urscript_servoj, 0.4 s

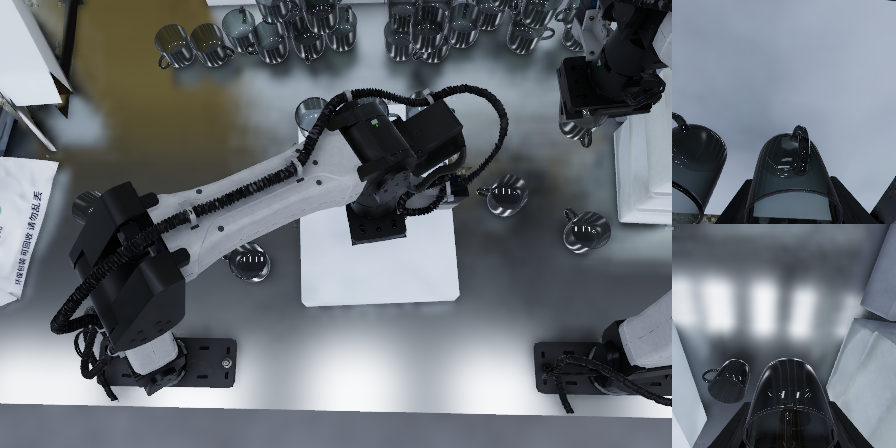R joints 8 102 88 -77 0 3, 321 -263 138, 0 0 -100, 9 -100 0, 52. L joints -57 109 88 -70 0 24, 194 12 97, 1 0 -100, -99 -16 -1, 51. Camera -15 8 851, 25 7 -96, 2 -100 -7
servoj([0.1457, 1.7719, 1.5424, -1.3422, 0.0019, 0.0607]) # right
rq_move(114) # right
servoj([-0.9947, 1.8999, 1.5443, -1.2144, -0.0059, 0.4165]) # left
rq_move(116) # left

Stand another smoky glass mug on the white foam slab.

servoj([0.1432, 1.7773, 1.5410, -1.3370, -0.0032, 0.0581]) # right
rq_move(142) # right
servoj([-0.9947, 1.8999, 1.5443, -1.2144, -0.0034, 0.4165]) # left
rq_move(86) # left
